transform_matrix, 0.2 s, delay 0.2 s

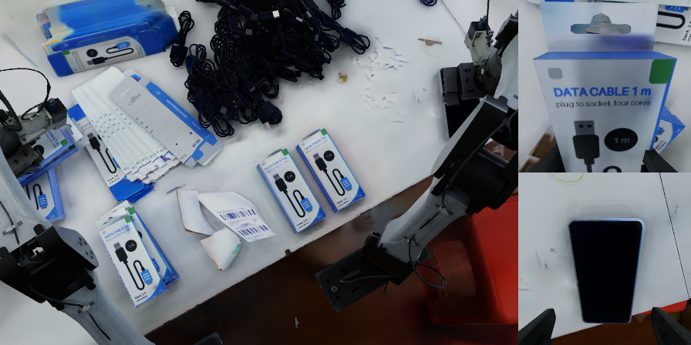R 182 -526 65, -1 2 -100, -44 -90 -2, 92. L 480 248 101, 0 0 -100, -99 -16 -1, 61. Camera 75 -6 1078, 17 -10 -98, -49 -87 0
right matrix: 0.900 -0.436 -0.007 0.182 -0.436 -0.900 0.022 -0.526 -0.016 -0.017 -1.000 0.065; gripper: 0.092
left matrix: 0.157 -0.988 0.005 0.480 -0.988 -0.157 0.003 0.248 -0.002 -0.005 -1.000 0.101; gripper: 0.061

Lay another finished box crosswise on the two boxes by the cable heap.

right matrix: 0.899 -0.437 -0.008 0.183 -0.437 -0.899 0.023 -0.526 -0.017 -0.017 -1.000 0.066
left matrix: 0.131 -0.991 -0.016 0.432 -0.991 -0.131 0.007 0.154 -0.009 0.015 -1.000 0.133; gripper: 0.059
